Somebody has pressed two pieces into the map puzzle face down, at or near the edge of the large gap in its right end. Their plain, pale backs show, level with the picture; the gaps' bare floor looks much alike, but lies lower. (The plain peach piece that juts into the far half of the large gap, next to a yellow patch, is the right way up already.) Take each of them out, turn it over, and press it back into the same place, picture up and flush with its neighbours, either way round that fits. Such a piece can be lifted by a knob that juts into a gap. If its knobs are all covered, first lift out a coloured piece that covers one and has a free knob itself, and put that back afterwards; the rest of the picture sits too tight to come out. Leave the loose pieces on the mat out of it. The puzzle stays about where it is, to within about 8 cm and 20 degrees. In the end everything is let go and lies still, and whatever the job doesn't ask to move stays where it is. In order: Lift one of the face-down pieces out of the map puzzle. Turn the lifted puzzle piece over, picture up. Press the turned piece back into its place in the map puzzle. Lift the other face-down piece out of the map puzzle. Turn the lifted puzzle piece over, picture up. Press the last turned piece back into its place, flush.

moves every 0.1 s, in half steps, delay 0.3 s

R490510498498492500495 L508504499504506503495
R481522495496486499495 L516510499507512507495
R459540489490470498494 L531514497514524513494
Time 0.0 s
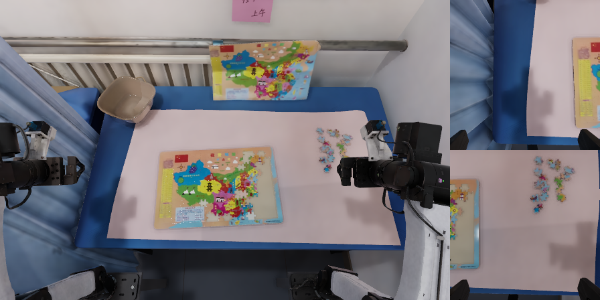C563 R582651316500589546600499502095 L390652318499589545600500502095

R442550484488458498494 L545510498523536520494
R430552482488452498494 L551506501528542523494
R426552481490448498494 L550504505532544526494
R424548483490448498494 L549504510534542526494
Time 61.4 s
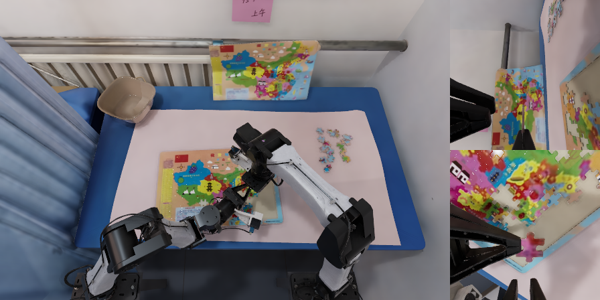C563 R522693320502600498570500572013 L518698322571501571499600499001

R503506505
R504502503
R504500503
R506496503
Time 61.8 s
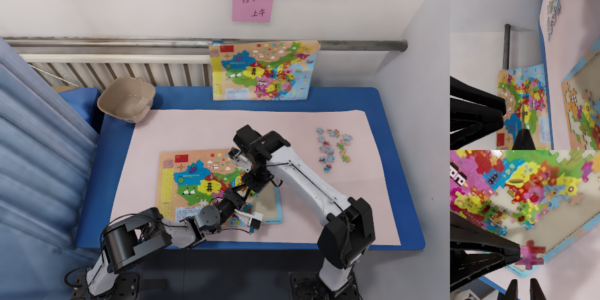C563 R522695320501600498570500572013 L518698322571501571497600501001

R506494501
R506494501
R506494501
R506494501
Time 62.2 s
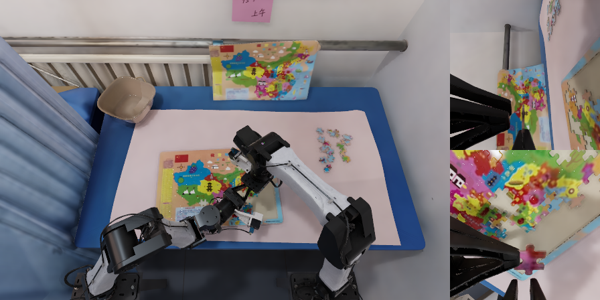C563 R521696320501600499570500572013 L518698322571501571497600501001

R504498501
L500496500
L500496500
L500494500
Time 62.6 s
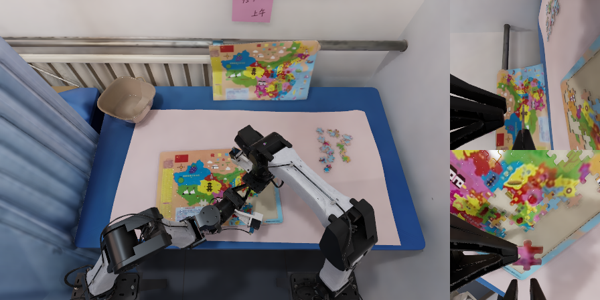C563 R522695320500600500570500571013 L518698322571502571497600501001

L500494500
L500494500
L500496500
hold
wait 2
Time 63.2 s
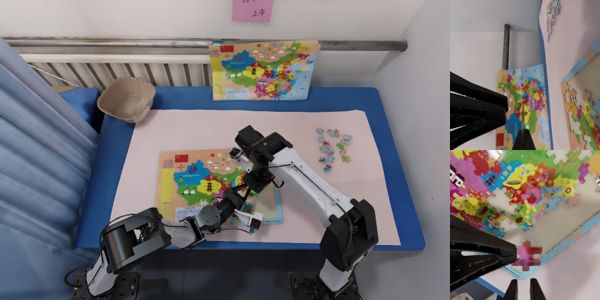C563 R522695320501600500570500572013 L518698322571501571498600500001

R500508498
R503514496500502498500
R503518496500504498500
R500512500
R498508502
R495508503
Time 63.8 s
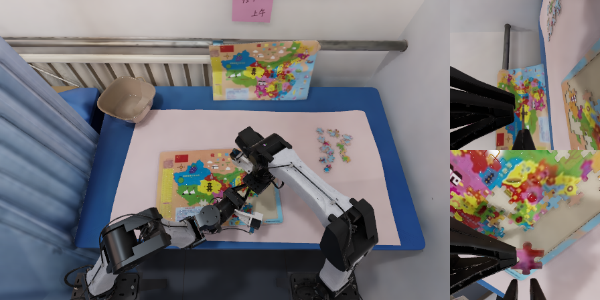C563 R523697320502600499570500572013 L518698322571501571498600500001

R496506501
R496502501
R495498503
R493498503
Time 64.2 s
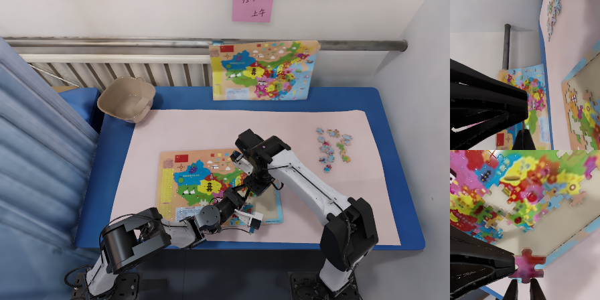C563 R523699319502600499570499572013 L518698322571501571498600500001

R493498503
R493498505
R493498505
R493498505
R493498505
R493498505
R493498505
R495498505
R495500503
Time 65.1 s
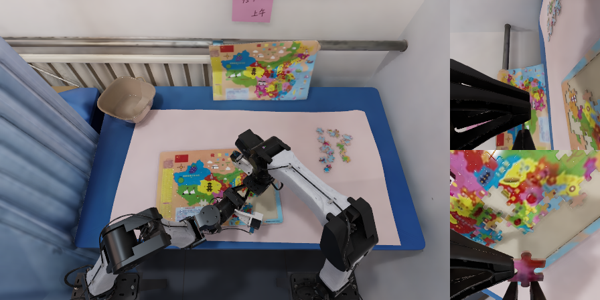C563 R523699320502600500570499571013 L518698322571501571498600500001

hold
hold
R500504500
hold
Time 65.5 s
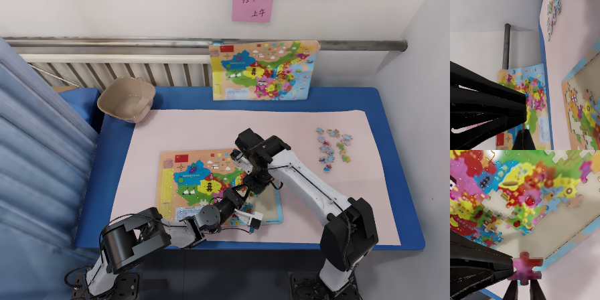C563 R523698321501600501571499570013 L518698323570501571498600500001

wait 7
R500498500
hold
hold
hold
hold
hold
hold
R500498500
hold
R500498500
hold
hold
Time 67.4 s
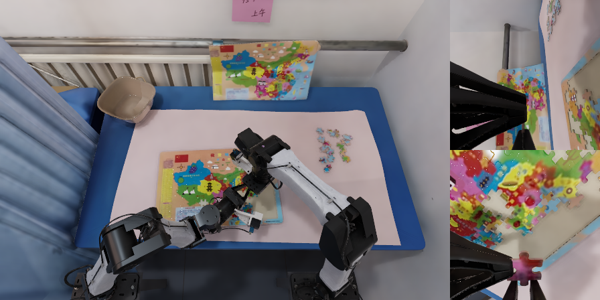C563 R523698321502600500571499570013 L518698323570501571498600500001

hold
hold
R500500500500500500495
R500500500500500500495
R500500500500500500495
R500500500500502500495
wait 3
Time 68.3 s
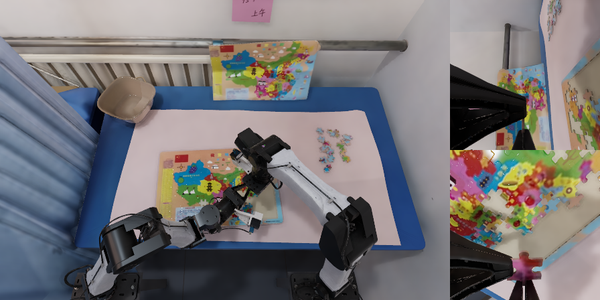C563 R523698321502600500571499570004 L518698323570501571498600500001

R498500500500500500507
hold
hold
hold
L500502500500500500511
L500502500500500500511
L500502500500500500508
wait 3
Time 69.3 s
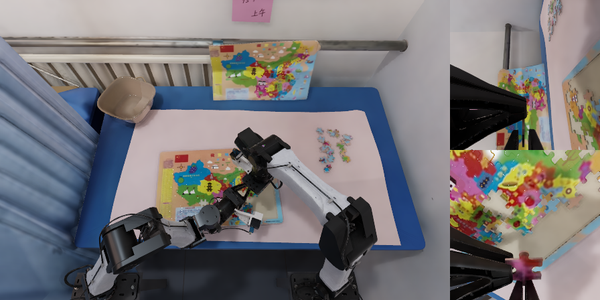C563 R522698321502600500572499570004 L518697323570501571498600501011

L495502495
L488502490
L472502475
L458502462
L449488467498498502540
L450474475496498501540
L436468483491498505540
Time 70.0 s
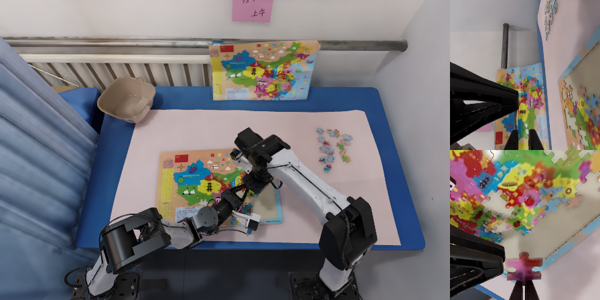C563 R522698321502600500572499570004 L514701320570504571495600499011

L421478488486498510540
L425496489483498513535
R500506500500494500500 L422510495481498517516
R498510500500488500500 L419520490478498521500
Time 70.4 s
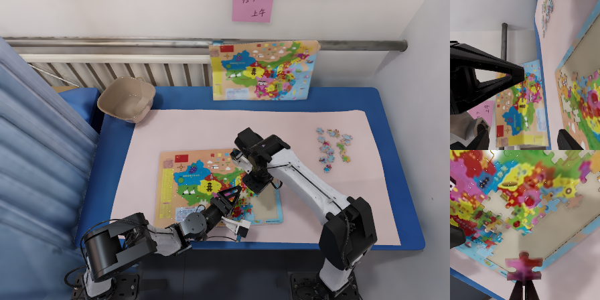C563 R522698321502600500572499570004 L505695315571506570494600497079

R498514500500484500500 L423526487478500523500
R496524499498474500500 L421522486476500522500
R494532499498464498500 L419526486476502524500
R494534497498464498500 L422534484476502524500
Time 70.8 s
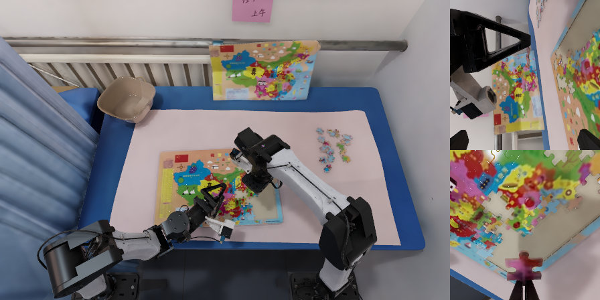C563 R522698321501600501570499571004 L492692315569514571489599491094

R492536499498460498500 L418536482473502526500
R494536501500458498500 L417542477471502527500
R494532501500460498500 L421542476473502526500
R494538501500454498500 L425544475473504526500
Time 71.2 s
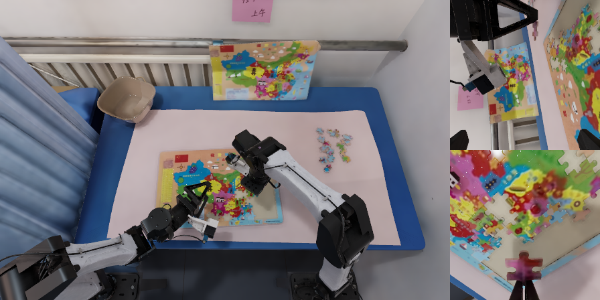C563 R520702321501600500559499581004 L480690314567522571484598485094

R492540501500450498500 L427552473473504528500
R494546501500444498500 L447552477476504524500
R494550501500442498500 L469550478480506521500
R495550503502440498500 L487550480485506518500
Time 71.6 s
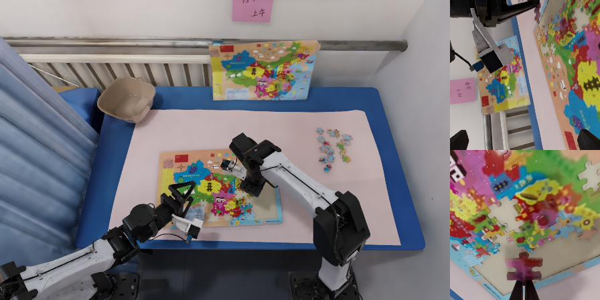C563 R519706322501600501545499589004 L470688313565530570480595478094

R495546503502442498500 L490542486487504514500
R498534502502454500500 L492532490492502511500
R500530502502460500500 L491528492492502509500
R502526500502464500500 L493522495495502507500
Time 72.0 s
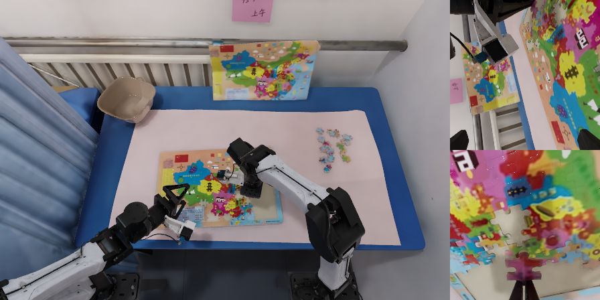C563 R518713322502600501521498598004 L466691311564537567474593473094

R502522498500472498500 L495518495495500505500
R503524494498480498500 L496510497
R501524494498488498500 L498506500
R502524490498492498500
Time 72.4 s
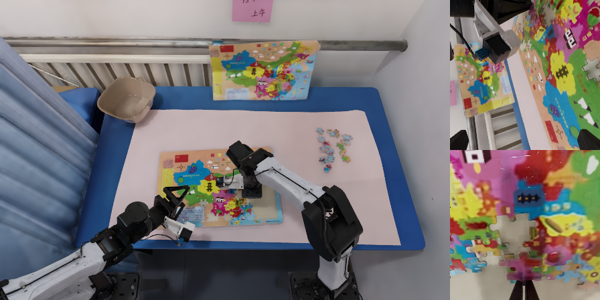C563 R517717323501600504501496600004 L465694310563542565471591470094

R502524490498494498500
R504522490498494498500
R505518493498494498500
R505514493
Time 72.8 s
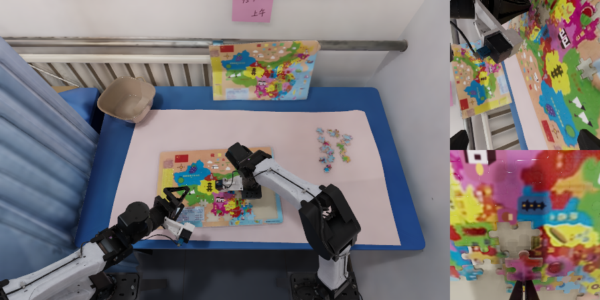C563 R516720323501600504498496600004 L464694310563543565470590470094

R507510493
R508510491
R508510489
R508510489
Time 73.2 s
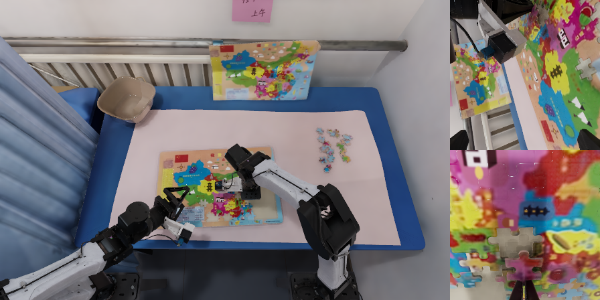C563 R516721323501600504497496600004 L464695310563543565470590469094

R507506493
R503502496
hold
hold
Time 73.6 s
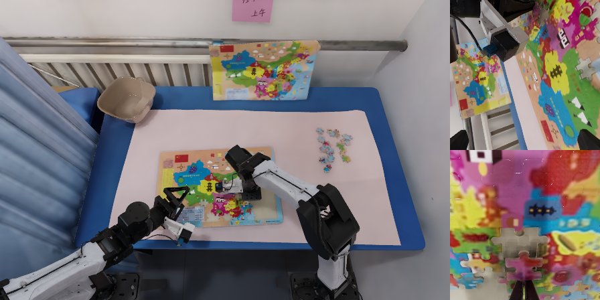C563 R516722322502600504496496600004 L464695310563543565470590469094

R502502498
R502504498
R500504498
R500504498
R498504500
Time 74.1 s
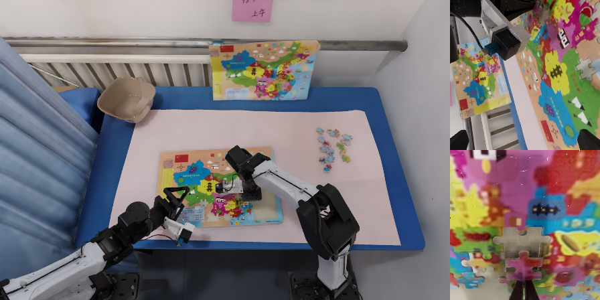C563 R517722321502600503495497600004 L464695310563543565470590470094

R498504500
hold
hold
hold
